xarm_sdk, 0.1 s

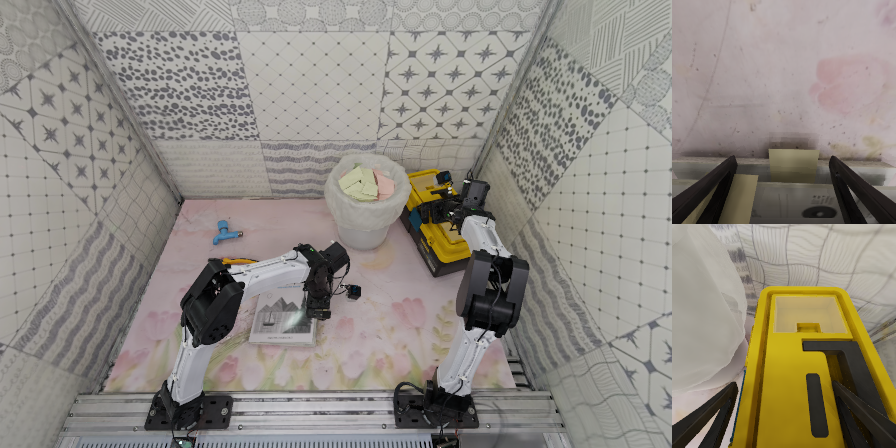R 544 -376 179, 78 23 -58, 29 -96 1, 94. L 279 -23 35, 2 -10 -100, -100 7 -3, 94. Camera -113 -58 887, 63 0 -77, -1 -100 0
right.set_servo_cartesian([544.1, -376.4, 178.8, 179.1, -54.4, 17.3])
right.set_gripper_position(844)
left.set_servo_cartesian([279.3, -22.7, 34.7, -178.5, -5.5, -94.4])
left.set_gripper_position(850)

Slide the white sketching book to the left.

right.set_servo_cartesian([544.2, -376.4, 174.9, 180.4, -54.1, 15.8])
left.set_servo_cartesian([282.0, 12.2, 29.8, -178.9, -3.8, -94.3])
